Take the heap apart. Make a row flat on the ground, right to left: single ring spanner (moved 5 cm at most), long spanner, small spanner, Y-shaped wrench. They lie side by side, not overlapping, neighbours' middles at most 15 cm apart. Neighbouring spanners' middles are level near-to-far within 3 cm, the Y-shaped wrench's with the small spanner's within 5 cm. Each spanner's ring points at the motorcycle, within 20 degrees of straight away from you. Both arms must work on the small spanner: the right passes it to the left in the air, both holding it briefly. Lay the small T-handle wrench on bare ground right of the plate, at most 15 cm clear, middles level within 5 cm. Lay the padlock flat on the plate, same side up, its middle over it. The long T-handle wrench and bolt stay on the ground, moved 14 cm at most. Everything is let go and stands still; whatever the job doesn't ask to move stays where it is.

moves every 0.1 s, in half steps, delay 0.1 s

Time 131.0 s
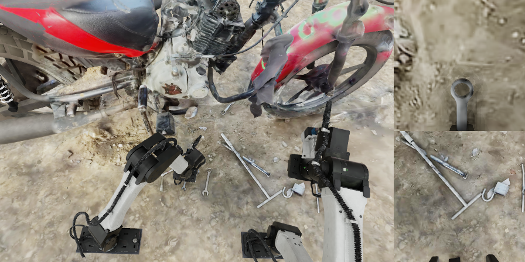C558 R581663321507589544599500484035 L492760350504597525599500483006

L495502496
L495502496500500500521
L495502496500500500521
L495502496500500500516
L494504493
L494504493
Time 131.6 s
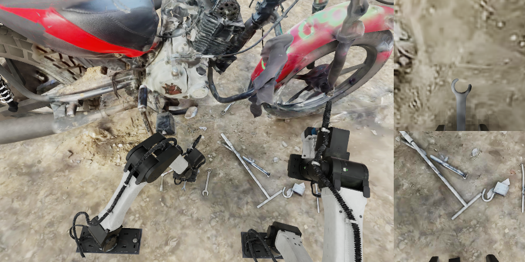C558 R581663321507589544599500484035 L493760350504597525599500483026

L494504493
L494476493
L492450493
L489416479
L488380470
L482384449
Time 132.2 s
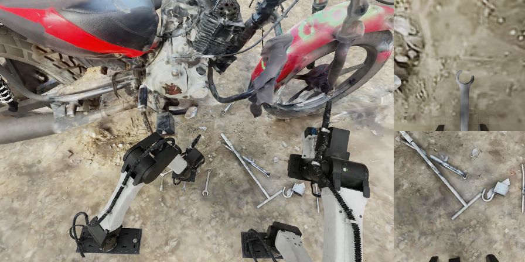C558 R581663321507589544599499484035 L492755349505597525599500483026

L477408430
L470442414493500506500
L470460414491500507500
L477462430494500504500
L482460444
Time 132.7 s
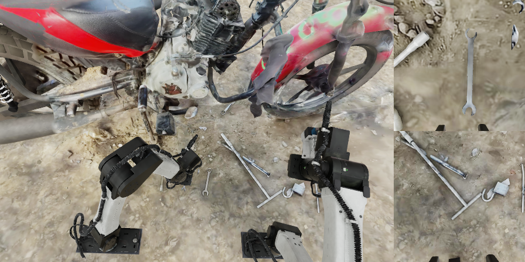C558 R581663321507589544599499484035 L487741338505597526599500483026

L488464457
L488468462
L487470461
L483470458
L483470458
